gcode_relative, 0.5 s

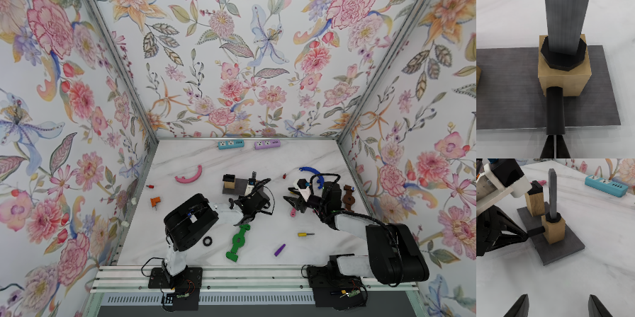R 306 -161 110, 54 77 -34, 82 -57 0, 47. L 332 4 35, 75 -11 -65, -15 -99 0, 0. Camera -128 70 892, 63 -1 -77, -1 -100 0

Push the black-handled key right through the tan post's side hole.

T1 G91 G1 X0.0 Y0.0 Z0.0 A0.0 B0.0 C0.0 S48.3
T2 G91 G1 X-13.7 Y1.4 Z16.7 A0.7 B0.8 C-0.4 S0.0
